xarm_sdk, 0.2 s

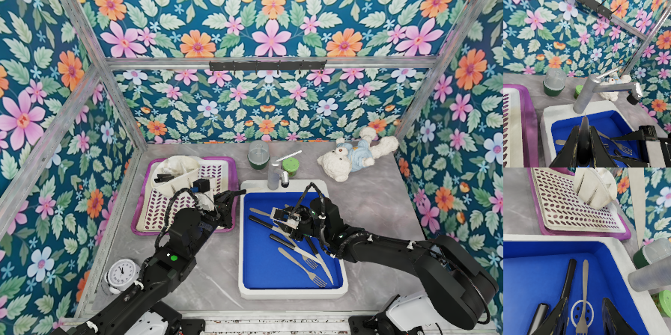R 303 -19 123, 52 72 -46, 84 -32 44, 33. L 305 129 255, 85 -51 -11, -44 -82 37, 10. Camera -109 70 892, 63 0 -78, -1 -100 -1
right.set_servo_cartesian([303.3, -18.7, 122.6, 136.0, -50.7, 105.7])
right.set_gripper_position(302)
left.set_servo_cartesian([305.1, 129.2, 254.7, 106.7, -67.3, 43.8])
left.set_gripper_position(94)

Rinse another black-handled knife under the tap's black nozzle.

right.set_servo_cartesian([309.5, -12.2, 104.5, 146.8, -52.0, 93.9])
right.set_gripper_position(307)
left.set_servo_cartesian([313.8, 153.8, 275.7, 116.9, -67.6, 38.4])
left.set_gripper_position(1)
